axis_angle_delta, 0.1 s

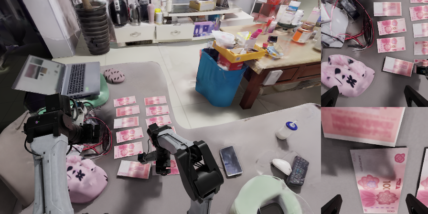R 264 -62 43, -5 -2 -100, 100 -5 -5, 89. L 273 229 300, 45 1 -89, 4 -100 1, 95. Camera -103 -42 831, 70 -2 -72, -6 -100 -2

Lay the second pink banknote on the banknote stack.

right position: 0.1 -1.1 0.4; rotation: 0.33 -0.59 0.74 3.3; gripper: 9.0
left position: 0.0 0.0 0.0
